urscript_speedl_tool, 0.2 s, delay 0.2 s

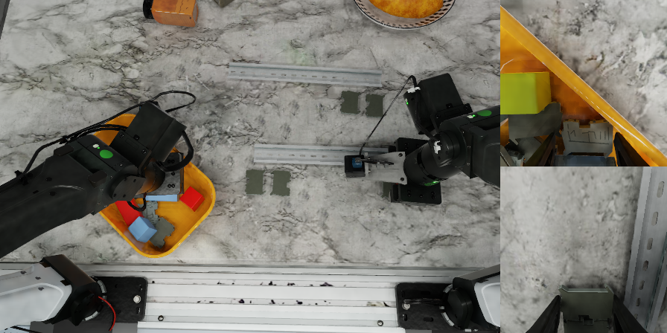R 210 696 186, -18 98 1, 5 0 100, 46. L -192 687 210, 0 95 30, 100 0 0, 55. Camera 712, -5 95 30, 100 5 0

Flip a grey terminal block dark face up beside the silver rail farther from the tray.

speedl(in_tool([0.000, 0.000, 0.000, 0.00, 0.00, 0.00]), a=5) # right
rq_move(154) # right
speedl(in_tool([0.000, 0.000, 0.000, 0.00, 0.00, 0.00]), a=5) # left
rq_move(99) # left
